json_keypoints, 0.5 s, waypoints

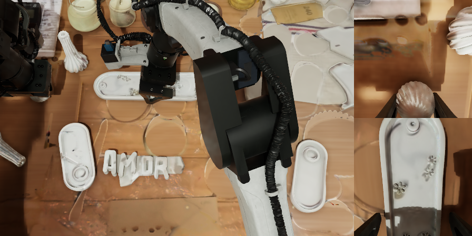R 446 -2 20, 1 28 -96, 100 -1 1, 91. L 421 240 23, 25 0 -97, 0 -100 0, 46. Camera 43 -66 625, 46 1 -89, 1 -100 0
{"right": {"points": [445.0, -35.6, 135.2, 390.6, -1.9, 19.6, 501.4, -2.7, 20.4]}, "left": {"points": [391.2, 239.6, 139.6, 421.2, 207.0, 23.3, 421.2, 272.6, 23.5]}}

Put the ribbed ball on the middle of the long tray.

{"right": {"points": [435.6, -47.7, 181.5, 382.4, -12.3, 65.7, 493.3, -21.3, 65.5]}, "left": {"points": [391.2, 239.6, 158.5, 421.7, 214.6, 42.4, 421.7, 265.0, 42.5]}}
